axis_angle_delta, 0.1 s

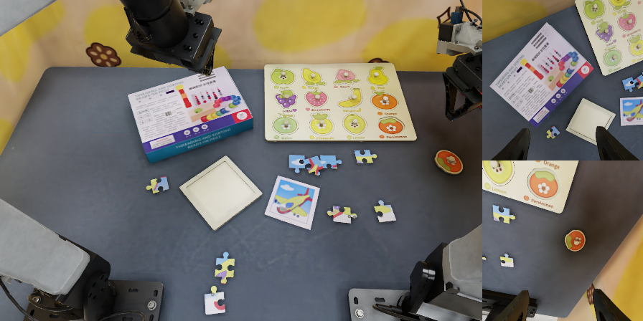R 286 -332 151, -4 -3 -100, 33 -94 1, 64. L 319 108 210, 33 -12 -94, -36 -93 -1, 65. Camera -84 0 564, 54 5 -84, 4 -100 -3

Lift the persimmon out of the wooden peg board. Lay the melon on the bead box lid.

right position: 0.2 -2.8 -6.2; rotation: -0.28 0.73 0.62 15.6; gripper: 5.4
left position: 1.6 -6.5 -4.4; rotation: 0.26 0.43 -0.87 7.5; gripper: 5.6
